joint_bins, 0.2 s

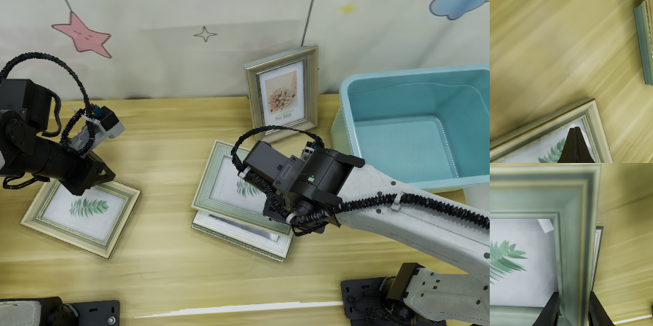R joints 52 87 58 -60 4 74, 164 -116 76, 6 -2 -100, -38 -93 0, 27. L joints -3 89 55 -53 26 36, 258 221 72, 2 -45 -89, -65 -68 33, 0. Camera 52 0 708, 32 -6 -95, -8 -100 4

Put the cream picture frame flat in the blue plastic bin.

128 128 127 129 128 128 0 128 128 128 128 128 128 0
